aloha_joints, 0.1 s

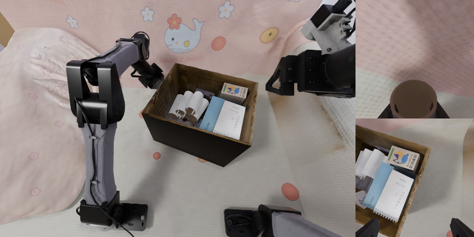R joints -2 77 100 -85 -5 -2, 279 -211 322, 46 9 -88, 5 -100 -8, 83. L joints -3 142 123 -56 20 -46, 534 139 38, 21 -34 -92, 61 -69 40, 37. Camera 50 19 565, 49 4 -87, 5 -100 -1
[-0.051, 2.474, 2.141, -0.976, 0.345, -0.810, 0.41, -0.036, 1.340, 1.741, -1.478, -0.093, -0.035, 0.91]

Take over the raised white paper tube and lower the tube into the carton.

[0.048, 2.254, 2.126, -0.941, 0.625, -0.578, 0.37, 0.106, 1.435, 1.792, -1.413, -0.213, 0.161, 0.84]
